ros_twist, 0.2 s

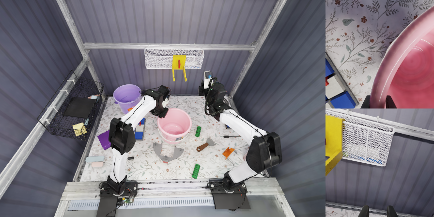R 498 -198 373, 100 2 -1, 2 -98 20, 21. L 388 68 179, 24 -12 -96, -49 -87 -1, 17. Camera -141 71 878, 64 -2 -76, -2 -100 1

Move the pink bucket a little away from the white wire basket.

right_twist: {linear: {x: -0.001, y: -0.002, z: 0.004}, angular: {x: 0.00, y: 0.00, z: 0.00}}
right_gripper: {position: 0.021}
left_twist: {linear: {x: 0.001, y: 0.002, z: 0.000}, angular: {x: -0.01, y: 0.00, z: -0.01}}
left_gripper: {position: 0.039}
